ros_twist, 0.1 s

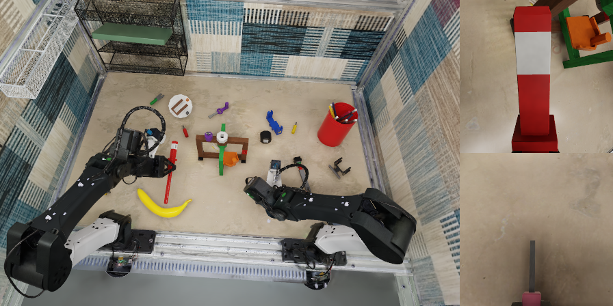R 204 -165 37, 66 -4 -75, -5 -100 1, 11. L 214 170 127, 36 -59 -73, -25 -81 53, 14. Camera -184 -28 946, 49 1 -87, 6 -100 2

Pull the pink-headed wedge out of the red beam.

right_twist: {linear: {x: 0.000, y: -0.001, z: -0.024}, angular: {x: 0.00, y: 0.00, z: 0.00}}
right_gripper: {position: 0.000}
left_twist: {linear: {x: 0.000, y: 0.000, z: 0.000}, angular: {x: 0.00, y: 0.00, z: 0.00}}
left_gripper: {position: 0.000}
